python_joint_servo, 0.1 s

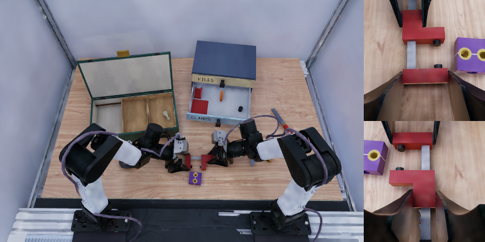R joints 20 98 31 15 -59 -47, 237 -80 19, 1 91 -42, 100 -1 -1, 28. L joints -35 103 31 33 49 31, 221 11 21, -1 -91 -41, -100 1 1, 57. Camera -176 13 974, 52 2 -85, 1 -100 -1
right.servo_j([0.353, 1.717, 0.536, 0.268, -1.021, -0.825])
right.gripper.move(0.028)
left.servo_j([-0.610, 1.790, 0.549, 0.568, 0.858, 0.542])
left.gripper.move(0.057)

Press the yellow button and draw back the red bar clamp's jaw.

right.servo_j([0.429, 1.759, 0.567, 0.376, -0.993, -0.724])
right.gripper.move(0.000)
left.servo_j([-0.648, 1.823, 0.581, 0.618, 0.827, 0.481])
left.gripper.move(0.016)
